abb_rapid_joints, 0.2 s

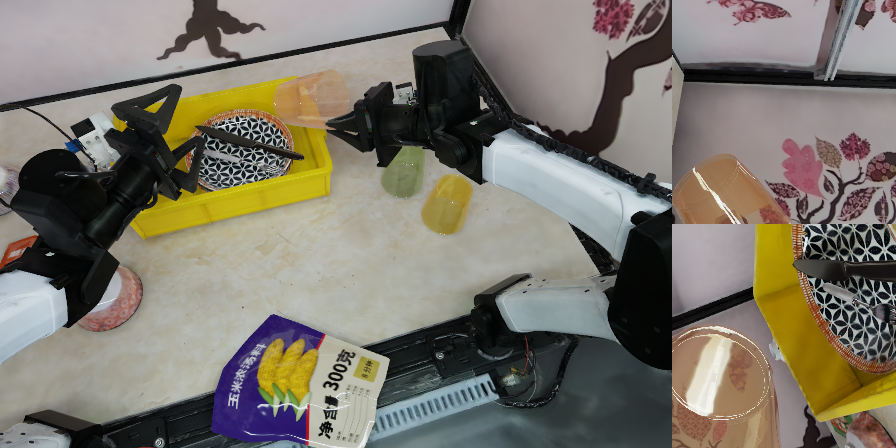R joints 11 67 43 -4 -35 88, 327 -144 209, 59 70 -40, -46 -12 -88, 4. L joints -32 73 36 39 12 -92, 336 62 272, 73 -68 2, 0 3 100, 91. Camera -112 -12 711, 48 -15 -87, -29 -96 0
T_ROB_R: MoveAbsJ [11.4,67.4,42.9,-3.9,-34.9,88.3], vmax, fine, tool0;
T_ROB_R: g_MoveTo 4.2;
T_ROB_L: MoveAbsJ [-31.6,73.3,35.7,38.8,12.2,-92.0], vmax, fine, tool0;
T_ROB_L: g_MoveTo 91.2;

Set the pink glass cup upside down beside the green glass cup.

T_ROB_R: MoveAbsJ [14.4,65.0,35.0,17.3,-43.9,88.1], vmax, fine, tool0;
T_ROB_R: g_MoveTo 0.4;
T_ROB_L: g_MoveTo 91.8;
